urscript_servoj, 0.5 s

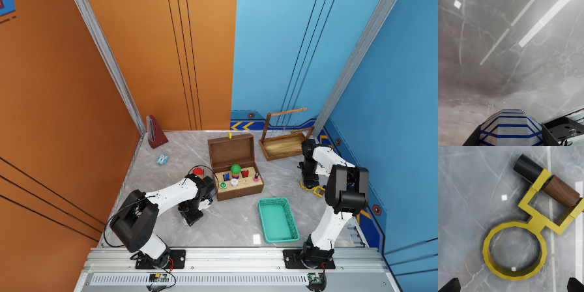R joints -8 110 81 -59 15 88, 348 -395 53, -2 -26 -97, -100 9 -1, 93. L joints -39 89 54 -73 -3 12, 144 204 52, -20 24 -95, -78 -63 1, 46. Camera -127 59 879, 65 1 -76, 0 -100 -1
servoj([-0.1324, 1.9178, 1.4080, -1.0316, 0.2611, 1.5284]) # right
rq_move(1) # right
servoj([-0.6860, 1.5519, 0.9378, -1.2663, -0.0609, 0.2101]) # left
rq_move(129) # left

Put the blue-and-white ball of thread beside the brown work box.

rq_move(0) # right
servoj([-0.6375, 1.2350, 1.0092, -1.1249, 0.3108, 0.3360]) # left
rq_move(255) # left
